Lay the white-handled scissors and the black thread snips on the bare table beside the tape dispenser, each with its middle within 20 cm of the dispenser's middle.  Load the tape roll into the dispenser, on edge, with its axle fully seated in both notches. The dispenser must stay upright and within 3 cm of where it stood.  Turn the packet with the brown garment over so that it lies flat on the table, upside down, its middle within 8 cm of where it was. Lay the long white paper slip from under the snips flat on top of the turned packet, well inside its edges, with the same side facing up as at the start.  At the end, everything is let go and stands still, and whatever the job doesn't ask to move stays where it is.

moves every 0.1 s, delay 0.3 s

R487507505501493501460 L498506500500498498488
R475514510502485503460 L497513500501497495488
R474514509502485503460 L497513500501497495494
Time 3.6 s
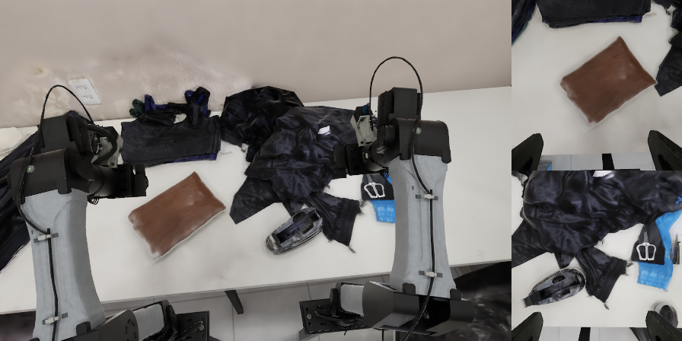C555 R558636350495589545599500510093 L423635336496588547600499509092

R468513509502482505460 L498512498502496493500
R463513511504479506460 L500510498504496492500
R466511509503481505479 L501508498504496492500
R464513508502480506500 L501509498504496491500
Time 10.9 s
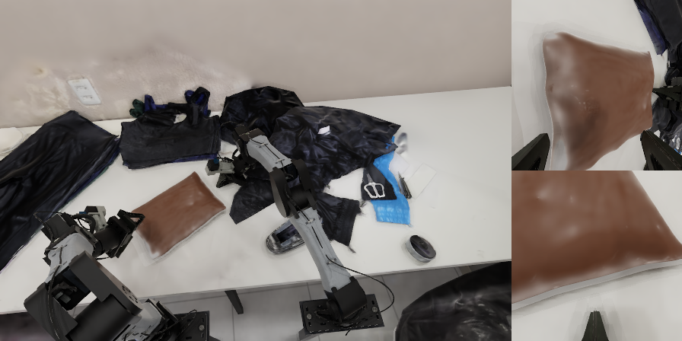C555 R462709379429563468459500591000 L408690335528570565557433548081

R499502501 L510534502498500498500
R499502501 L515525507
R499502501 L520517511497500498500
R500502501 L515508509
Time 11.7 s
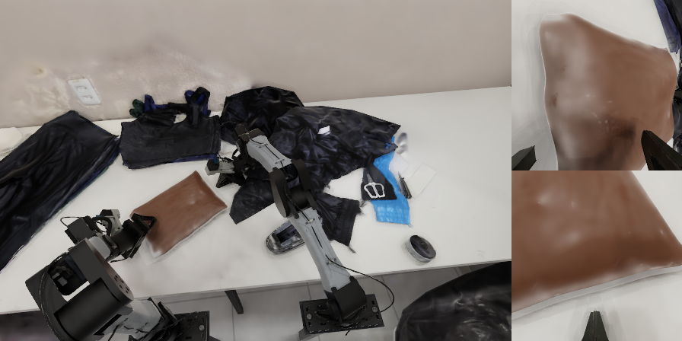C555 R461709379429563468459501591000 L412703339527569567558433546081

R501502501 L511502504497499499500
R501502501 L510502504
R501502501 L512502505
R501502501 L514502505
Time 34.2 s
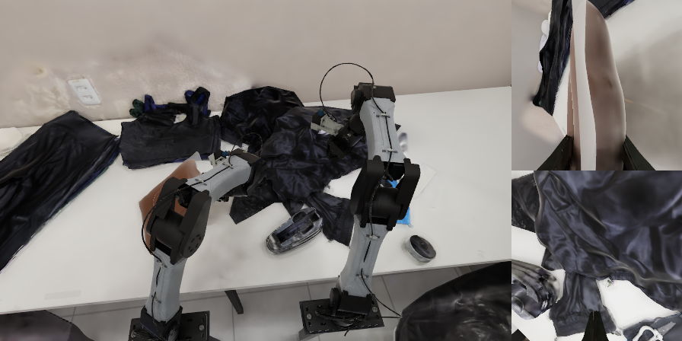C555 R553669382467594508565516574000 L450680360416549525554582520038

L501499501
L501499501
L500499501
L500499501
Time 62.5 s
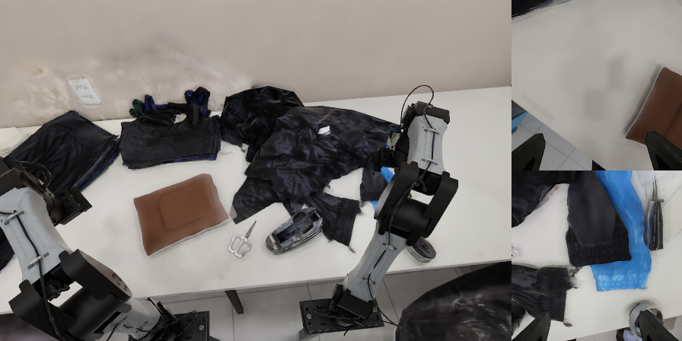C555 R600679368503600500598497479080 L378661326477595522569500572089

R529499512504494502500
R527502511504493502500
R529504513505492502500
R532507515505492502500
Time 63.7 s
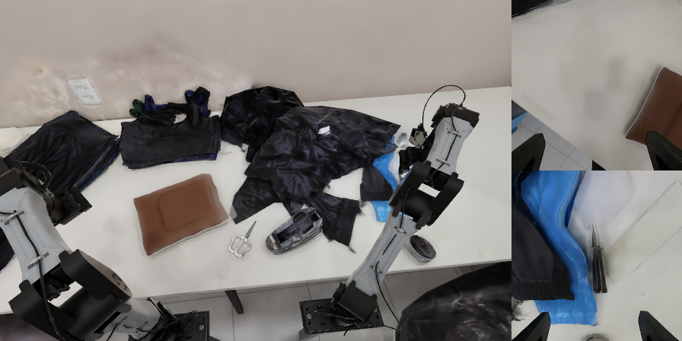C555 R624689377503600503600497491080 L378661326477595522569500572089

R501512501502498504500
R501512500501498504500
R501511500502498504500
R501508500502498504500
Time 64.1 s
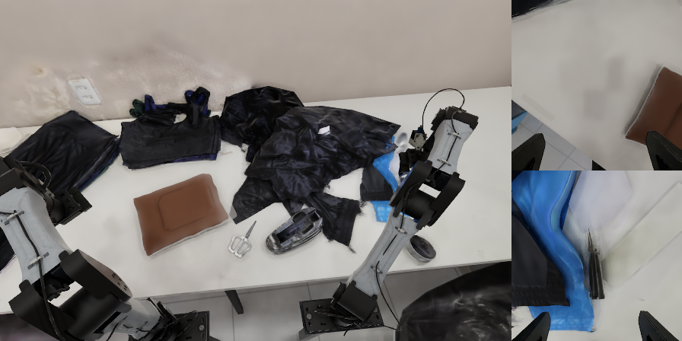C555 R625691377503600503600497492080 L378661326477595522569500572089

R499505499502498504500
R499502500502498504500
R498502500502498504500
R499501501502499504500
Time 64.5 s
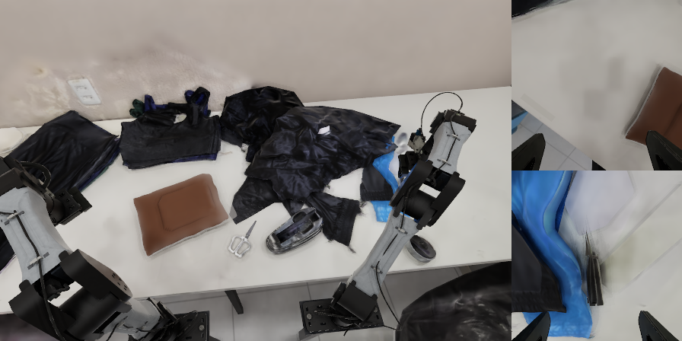C555 R626693377503600503600497492080 L378661326477595522569500572089

R499501501502499504500
R499501501502499503500
R500497502
R500495502
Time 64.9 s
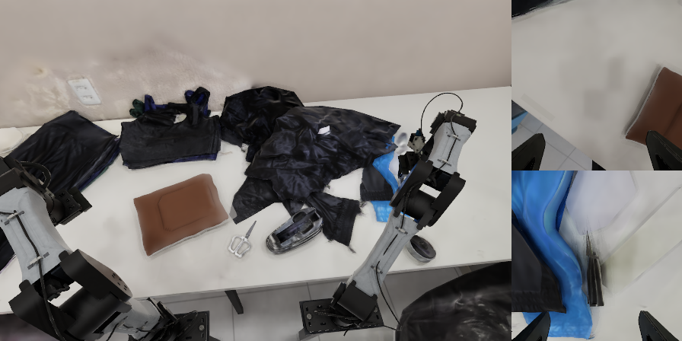C555 R626694377501600503600499492080 L378661326477595522569500572089

R500495502
R501496502
R501498501
hold
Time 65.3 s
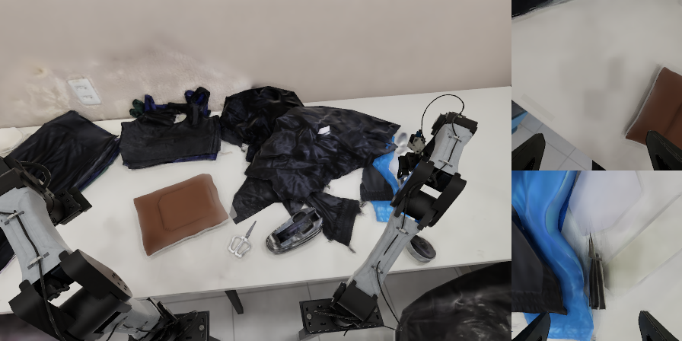C555 R626694377499600505600501493080 L378661326477595522569500572089

hold
hold
hold
R500512498500498499467
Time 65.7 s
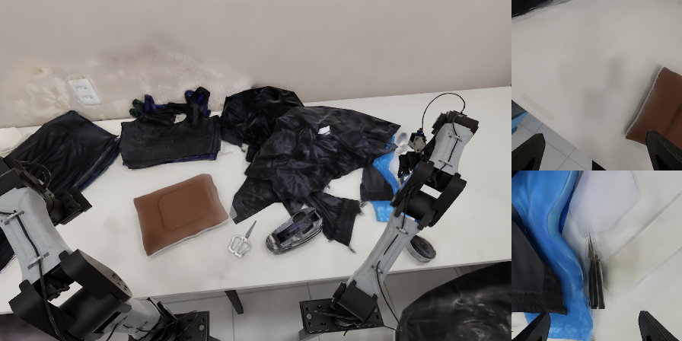C555 R626694378500600505600501493080 L378661326477595522569500572089

R500521497500497499467
R497526493498496501484
R497512493499497500500
R500506496
R500506496
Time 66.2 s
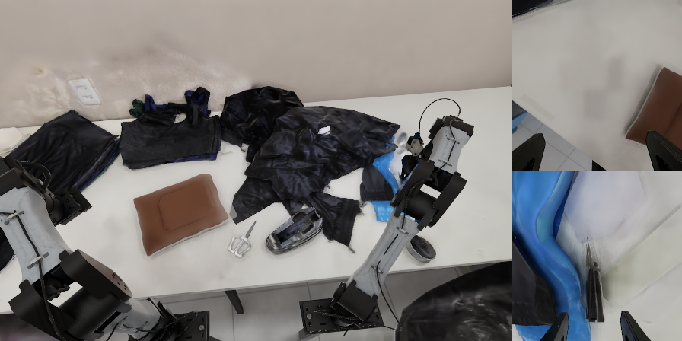C555 R626700378499600505600501495047 L378661326477595522569500572089

R500504496
R499503496
R499501497
R499500497
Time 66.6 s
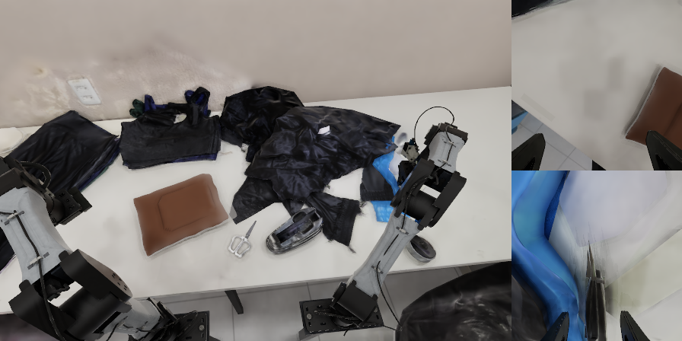C555 R626705377499600504600501497047 L378661326477595522569500572089

R499501497
R499500497
R499501496
R499502496
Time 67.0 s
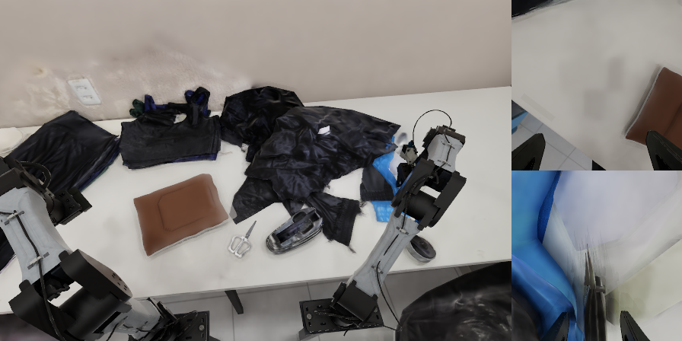C555 R626708377499600504600501497047 L378661326477595522569500572089

R499502496
R499502496
R499502496
R499502496
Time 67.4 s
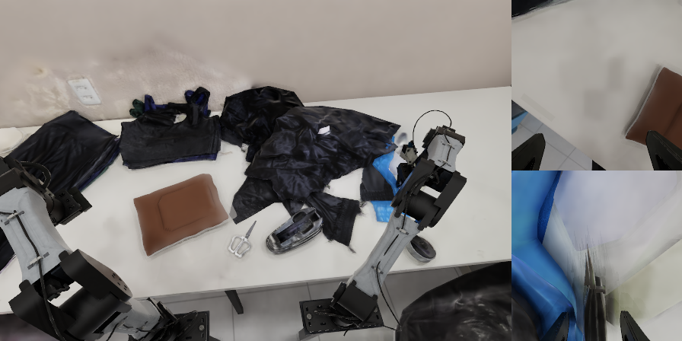C555 R626708377499600505600501497047 L378661326477595522569500572089

R499502496
R499502496
R499502496
R499502497
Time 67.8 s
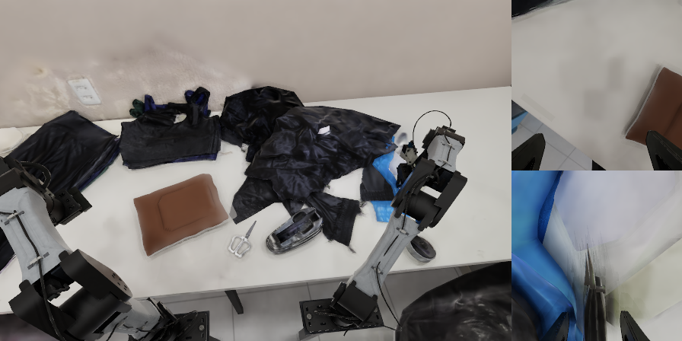C555 R626708377500600506600500497047 L378661326477595522569500572089

R499502497
R499502497
R499502497
R499502498
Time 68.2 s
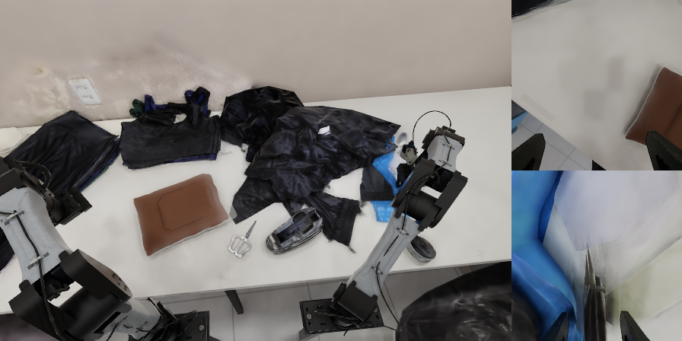C555 R626708377500600506600500497047 L378661326477595522569500572089

R500502498
R500502499
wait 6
R500501500500499501460
R500501500500499501460
R502500501500500500478
R502500502500500499482
R502500502500500499482
R501500502501500500482
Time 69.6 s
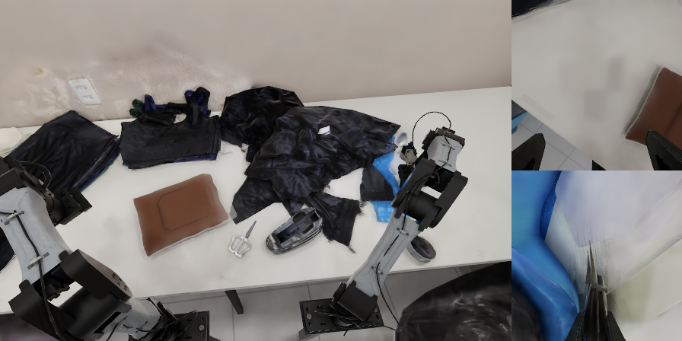C555 R625708376499600505600501498020 L378661326477595522569500572089

R501500503
R501500502
R501500502
hold
R501494501
R501488501
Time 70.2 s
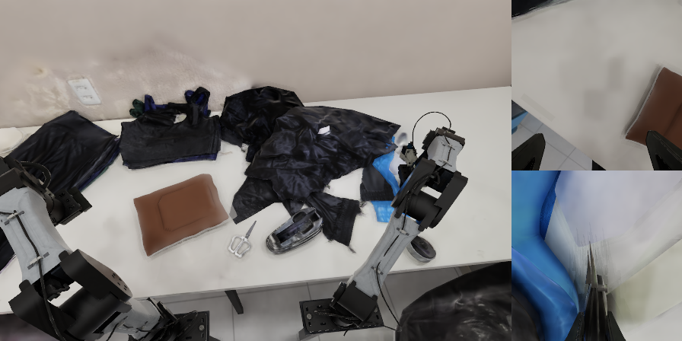C555 R625708376499600505600501498020 L378661326477595522569500572089

R501474502
R502460503
R498441502504496497490
R493430499505493496490
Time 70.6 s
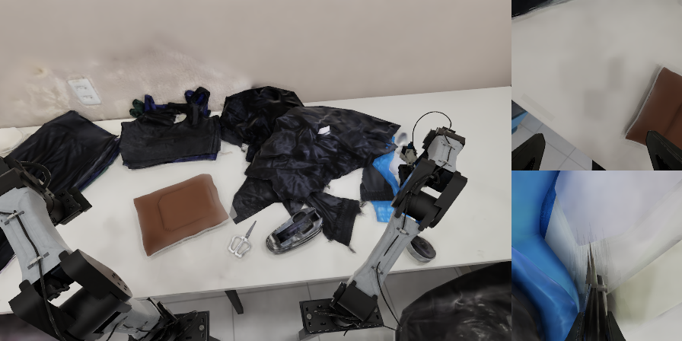C555 R625707375497600502600503497020 L378661326477595522569500572089

R478431487505485496490
R467428481508479495490
R461435476508477495490
R460448478508477495490
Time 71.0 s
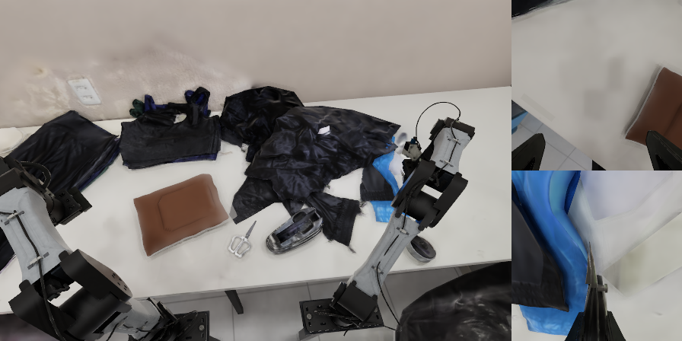C555 R622696372494600498600506502020 L378661326477595522569500572089

R459464479506477497490
R470477486504483498490
R470481486505484498490
R466482483506484498490
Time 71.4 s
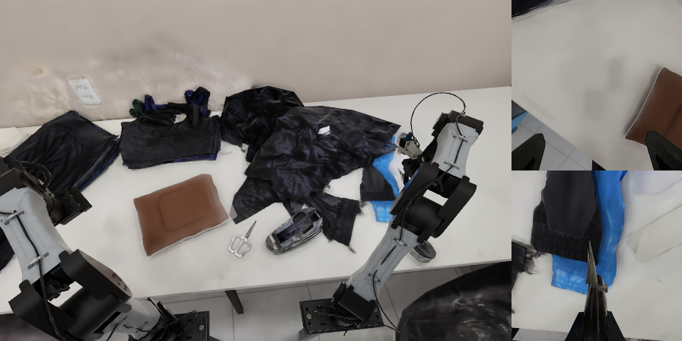C555 R612682362496600500597504523020 L378661326477595522569500572089

R459481477505482498490
R467478485507485497490
R468481485507484498490
R465485481506484498490
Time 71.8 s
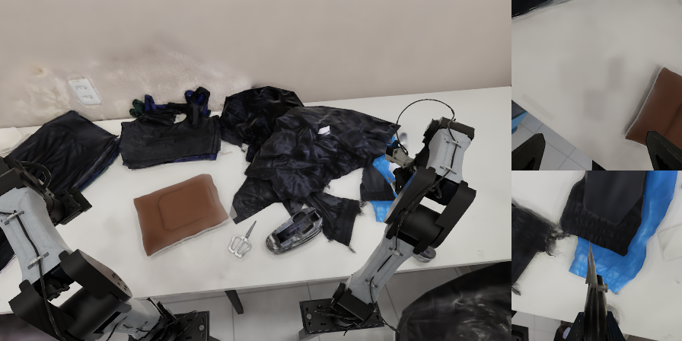C555 R604682356495600498594506535020 L378661326477595522569500572089

R459487476505482499490
R467485484506485499490
R469486484507485499490
R465489481506484499490
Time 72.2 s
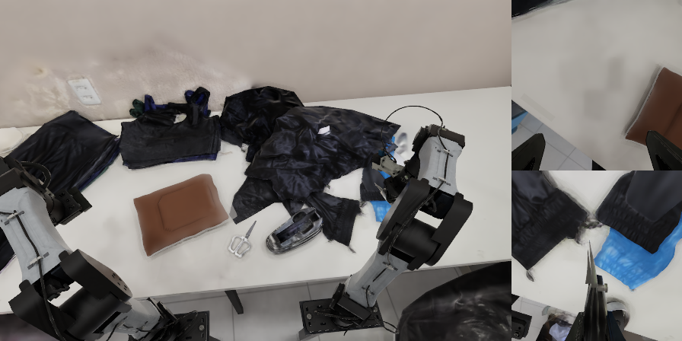C555 R593680347495600498586505550020 L378661326477595522569500572089

R459490476505482500490
R467489483506485499490
R468491482506485500490
R464495478505484501490
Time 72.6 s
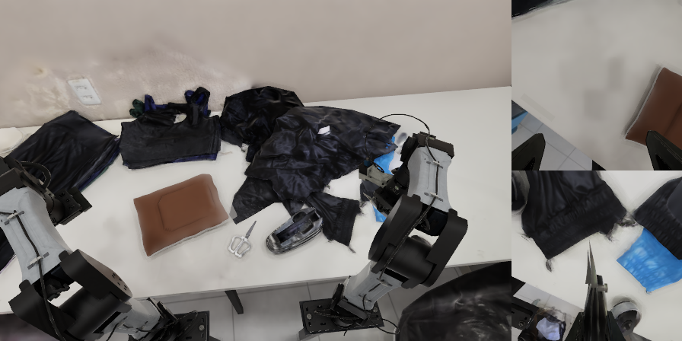C555 R586679341495600498579505561020 L378661326477595522569500572089

R459496474504482501490
R468495482505486501490
R469500482505486501490
R466507479504485501490
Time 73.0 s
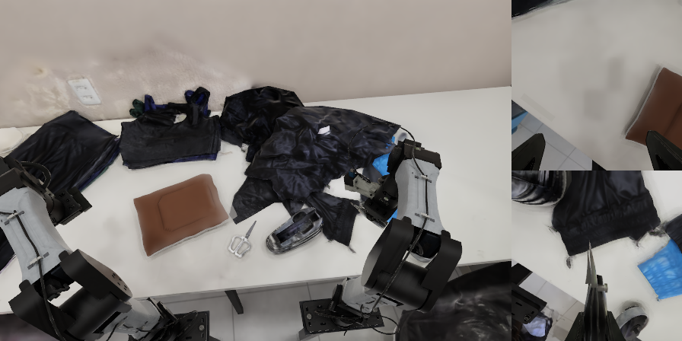C555 R575679333496600499567504574020 L378661326477595522569500572089

R461511474504482502490
R471506483505487501490
R475512485505488501490
R474520485505488502490
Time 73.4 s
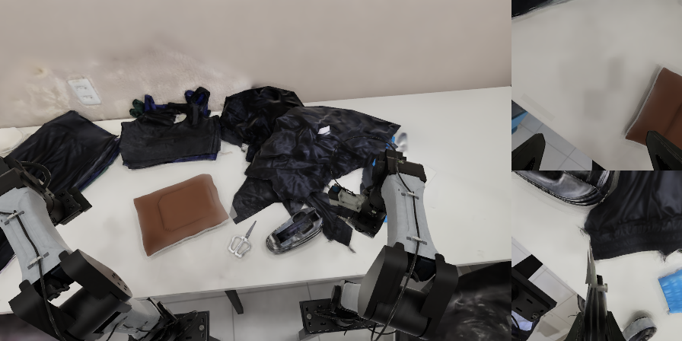C555 R567681327495600498556505583020 L378661326477595522569500572089

R471526480503487502490
R477530485504490502490
R483532491504494502490
R488528493503496502490
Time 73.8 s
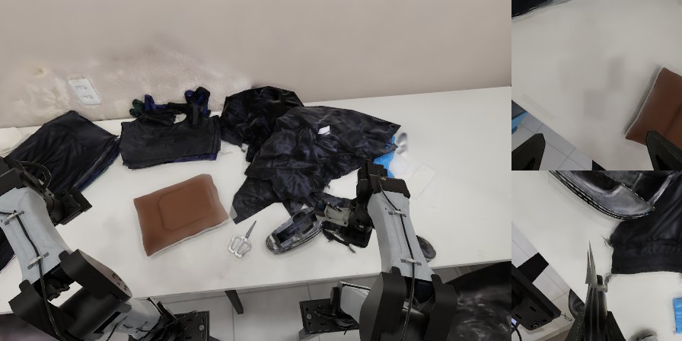C555 R559688320496600498543504590020 L378661326477595522569500572089

R491523494502498503490
R492520497502499503490
R493519497502499503490
R493516497502499503490
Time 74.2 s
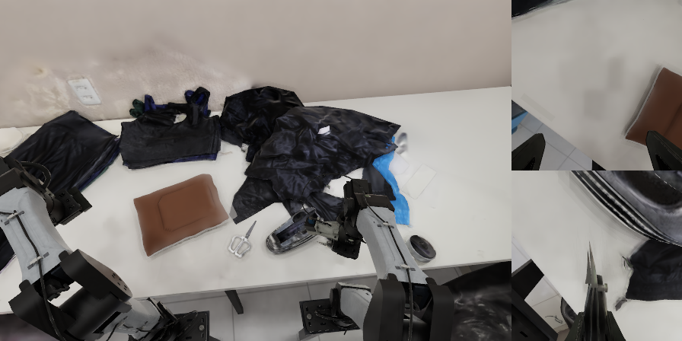C555 R556698318496600500538502593020 L378661326477595522569500572089

R493513497502499503490
R493508498502499503490
R493507497502499503490
R493507498502499502490
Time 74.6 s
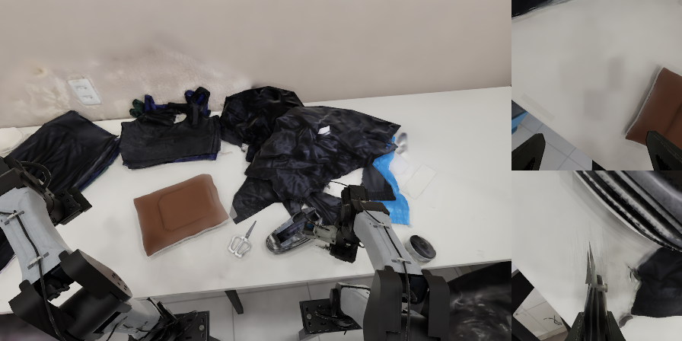C555 R556704318496600500538502593020 L378661326477595522569500572089

R493509498502499503490
R493509498502499503490
R493507498502499503490
R493504498502499503490
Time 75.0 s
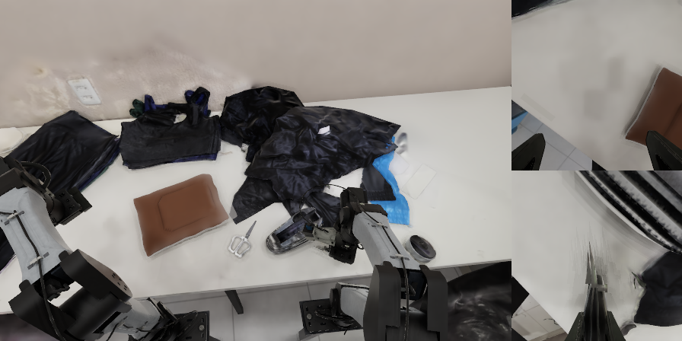C555 R556706318496600499538502593020 L378661326477595522569500572089

R493502498503499502490
R493501498503499502490
R493500499503499503490
R493500499503499502490
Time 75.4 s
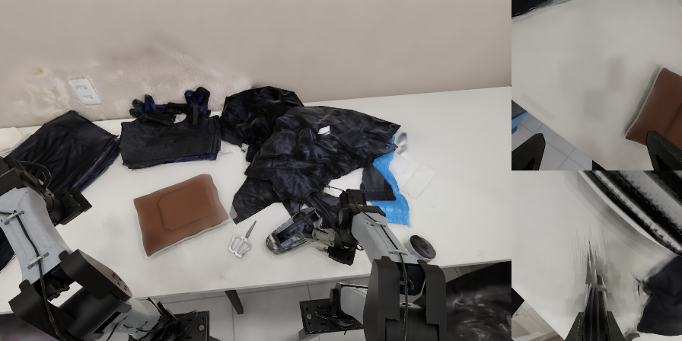C555 R556708318496600499538503593020 L378661326477595522569500572089

R493500499503499502490
R494500499502500502490
R496500499
R497500500
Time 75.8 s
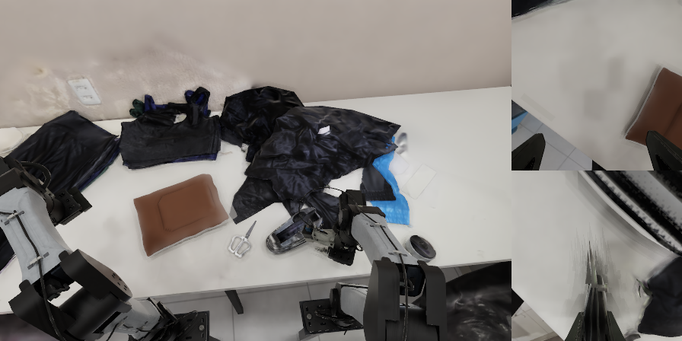C555 R556708318496600500537501593020 L378661326477595522569500572089

R498500500
hold
hold
hold
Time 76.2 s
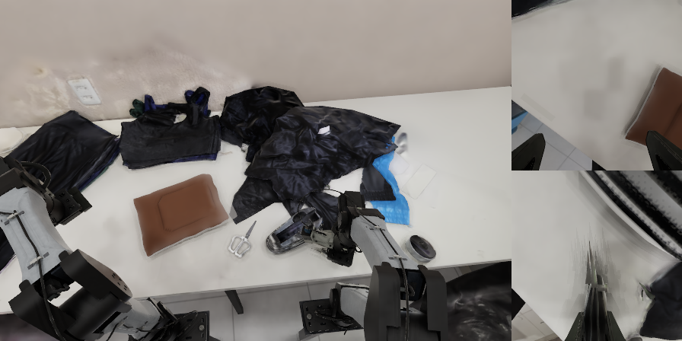C555 R555708318495600501536501593020 L378661326477595522569500572089

R499500500500500501540
R499500500500500501540
R500500500500500500540
R502499501500500499535
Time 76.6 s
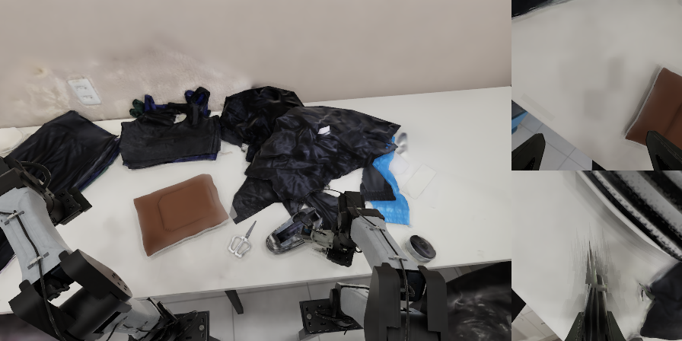C555 R555708318495600501537501593025 L378661326477595522569500572089

R502499501500500499528
R502500501500500499510
R502500501
R502499501
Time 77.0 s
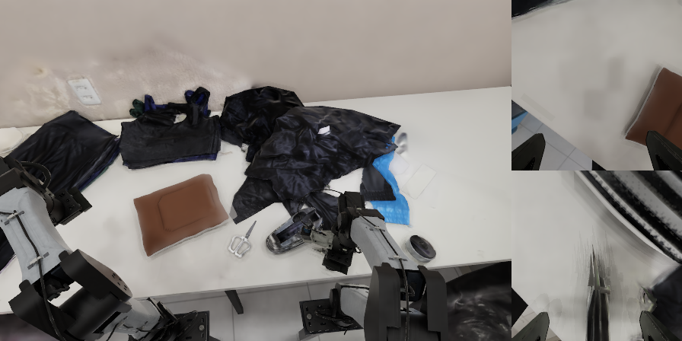C555 R554708317493600501537502593087 L378661326477595522569500572089

R502499501
R502500501
R502500501
R502493501
R502487501
R502477503
R502468507504499499500
R505456509506503500500
R508447509508506501500
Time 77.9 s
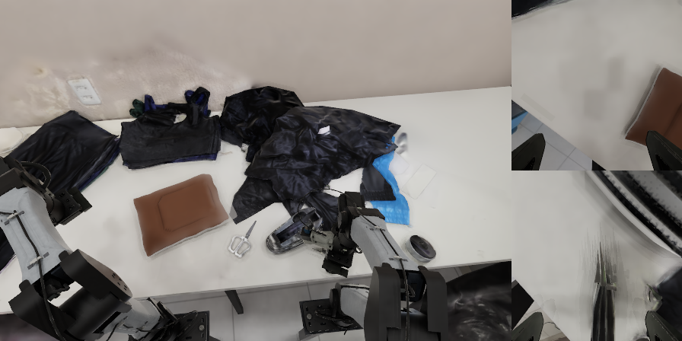C555 R554706316493600498537505593092 L378661326477595522569500572089

R514452511512512503500
R517461511514516506500
R517472506514517508500
R515477506514517509500
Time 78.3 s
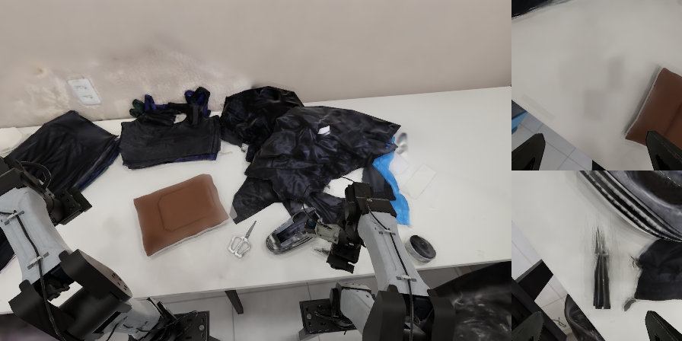C555 R556693317493600502542501591092 L378661326477595522569500572089

R514478506515516509500
R513478507515516509500
R514478507515516509500
R514477507516516509500
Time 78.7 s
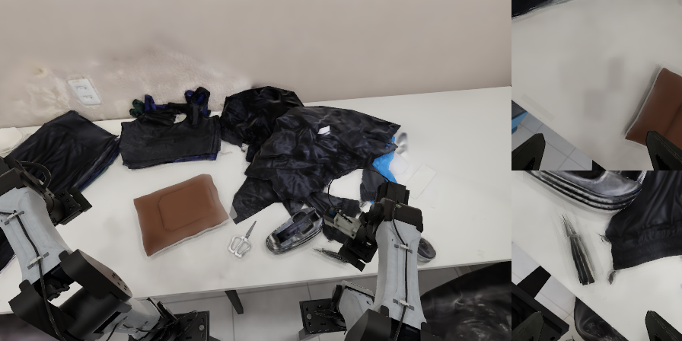C555 R565685318490598518565493575092 L378661326477595522569500572089

R515478507517516509500
R516479506518516509500
R517482505518516509500
R518483505519515508500
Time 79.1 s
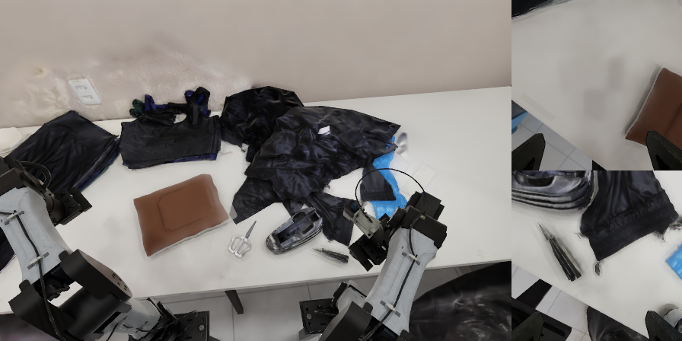C555 R572681318488594533582491557092 L378661326477595522569500572089

R519486504519515508500
R521488503520514508500
R523491503520514507500
R524493503521514507500
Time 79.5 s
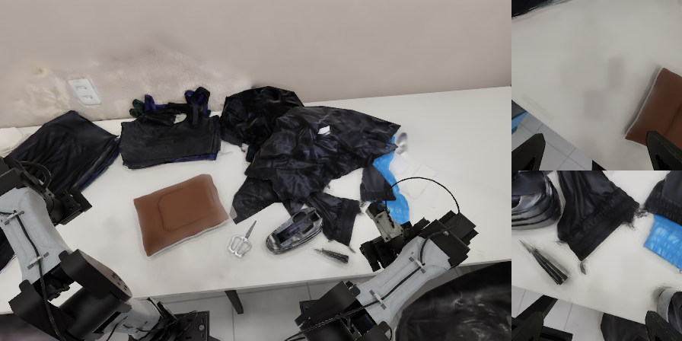C555 R579677317490587549594492534092 L378661326477595522569500572089

R523494503521514507500
R523495503521514508500
R524495504522514508500
R525496504523515508500
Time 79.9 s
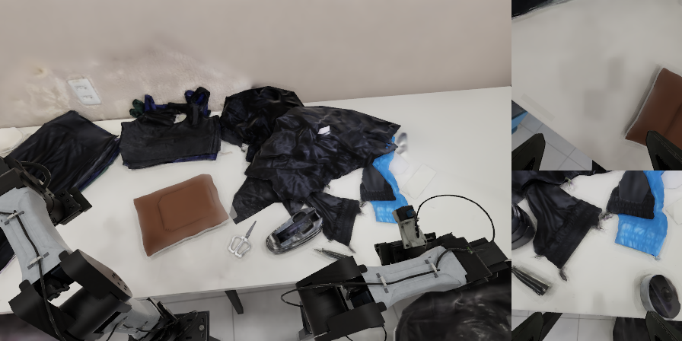C555 R589677315496577564599495512092 L378661326477595522569500572089

R526498504524515508500
R526499504524516509500
R526503504525516510500
R526506503526516512500
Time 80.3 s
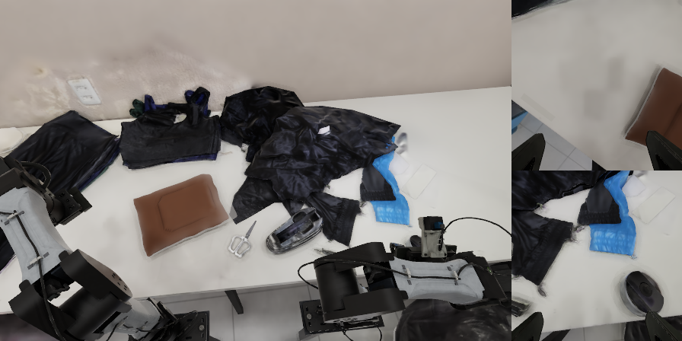C555 R601677315505564577600498495092 L378661326477595522569500572089

R525509502527516514500
R522509502526514514500
R511505503522510514500
R501508503517506515500
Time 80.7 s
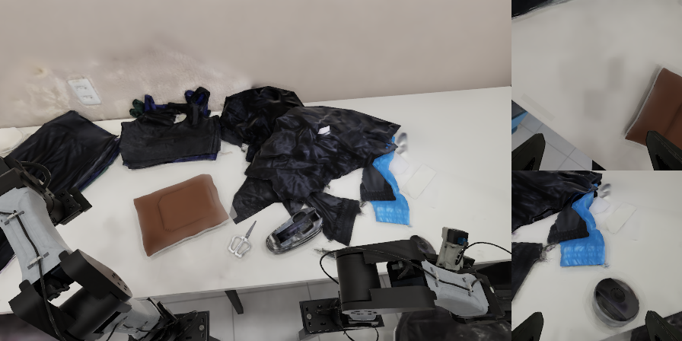C555 R614681315519547586597502477092 L378661326477595522569500572089

R498511503513504512500
R498514502510503510500
R497513502509502509500
R496511501508502507500
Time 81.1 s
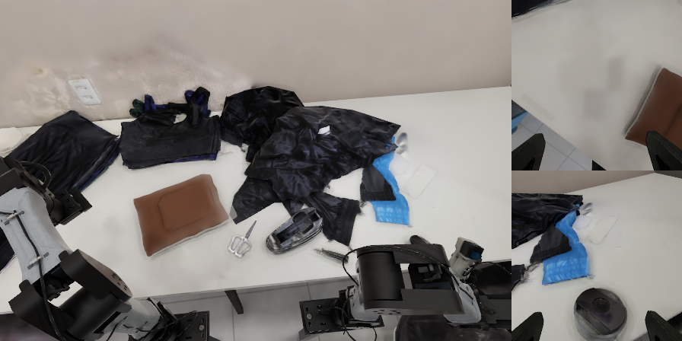C555 R619684315525536590595511470092 L378661326477595522569500572089

R496509501507501506500
R496508501506501506500
R497507501506500505500
R496507501506500505500
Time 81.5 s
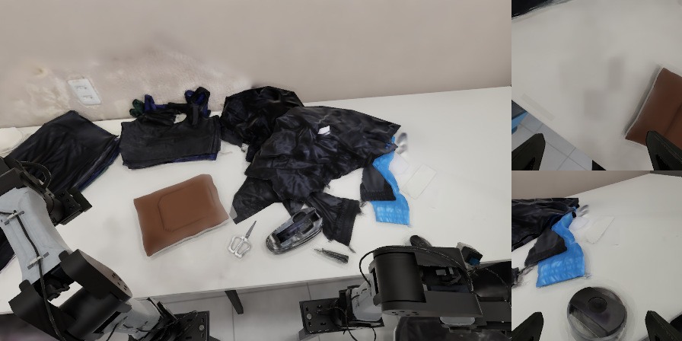C555 R620690315526533591593516467092 L378661326477595522569500572089

R495506501505500505500
R495503500505500504500
R495501500504500503500
R495500500504500503500
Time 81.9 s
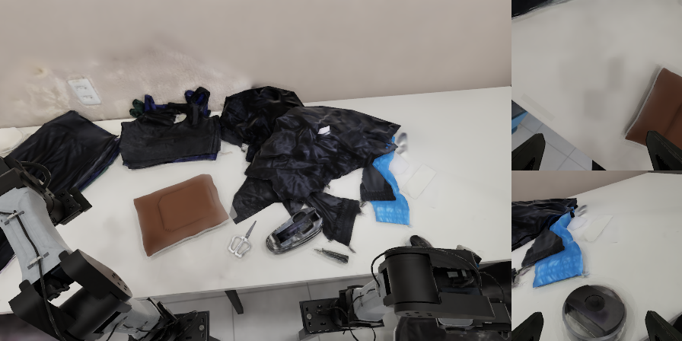C555 R621692315527531591593518467092 L378661326477595522569500572089

R495499501504499503500
R495499501504499503500
R495499501503499502500
R496499501503500502500
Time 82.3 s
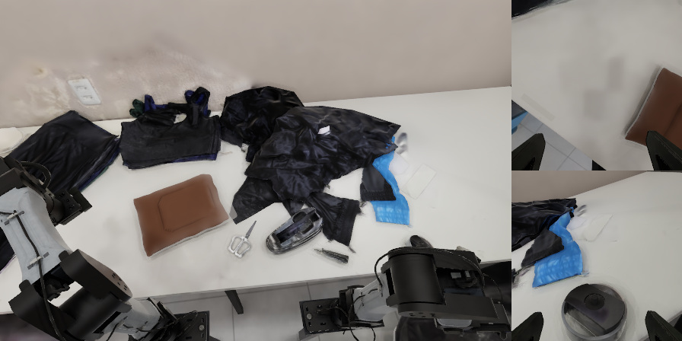C555 R621693315527531591592520466092 L378661326477595522569500572089

R497500501
R498499500
hold
hold
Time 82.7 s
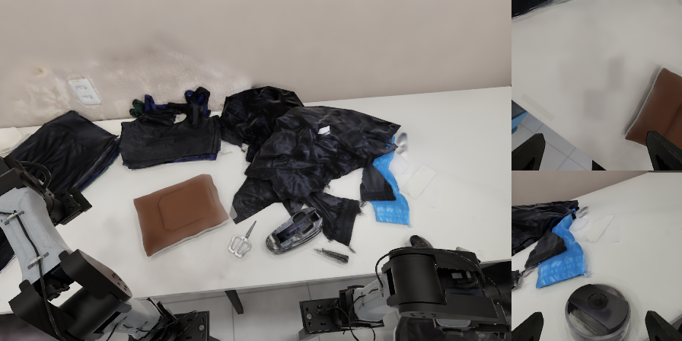C555 R620693315526529592592522467092 L378661326477595522569500572089

hold
hold
R499510499
R499520499499501499500
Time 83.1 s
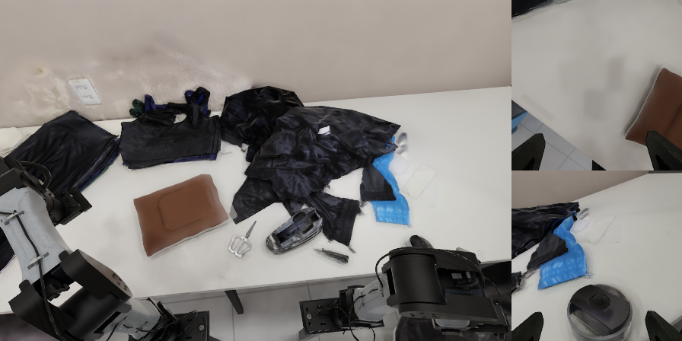C555 R619692315526528592592523467092 L378661326477595522569500572089

R499526502
R498526505499502501500
R499521509499502502500
R500519512499502505500
R500514510499502506500
